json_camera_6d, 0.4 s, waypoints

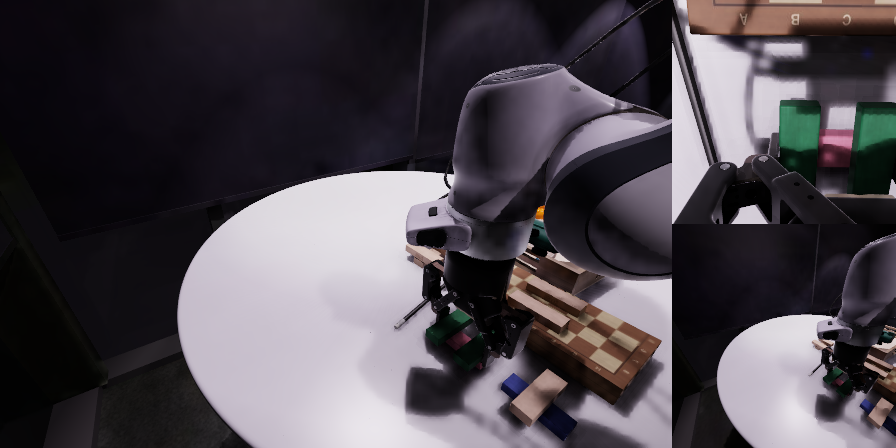R 178 166 454, 6 87 49, 54 38 -75, 74. Camera 387, -4 -87 -49
{"arm": {"position": [0.178, 0.166, 0.454], "rotation": [0.837, -0.310, 0.450, 0.543, 0.379, -0.749], "gripper": 0.074}}

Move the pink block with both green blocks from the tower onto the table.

{"arm": {"position": [0.175, 0.167, 0.458], "rotation": [0.838, -0.299, 0.456, 0.544, 0.394, -0.741], "gripper": 0.049}}
